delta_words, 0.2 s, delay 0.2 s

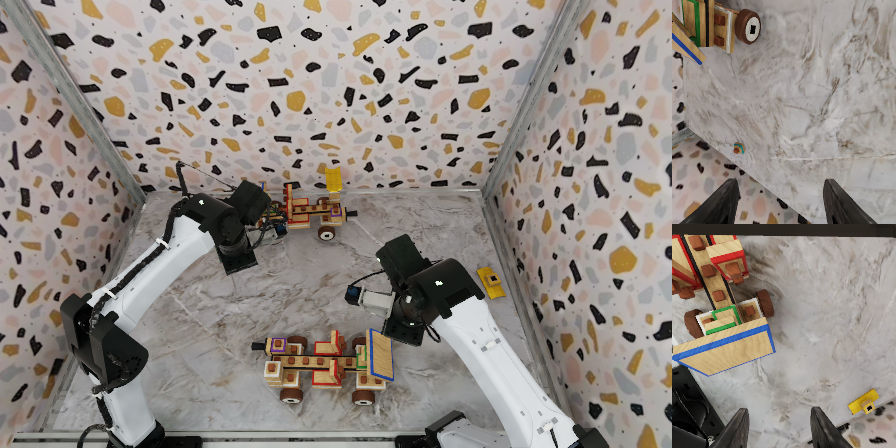R 99 683 312, -11 97 24, 31 -19 93, 45. L -248 694 490, -20 90 38, 36 43 -83, 59. Camera 907, -2 77 63, 100 3 0

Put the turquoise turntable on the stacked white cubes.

R right 0 tipaway 0 open 1 L left 93 down 11 away 82 tipaway 6 ccw 39 tipright 18 open 1
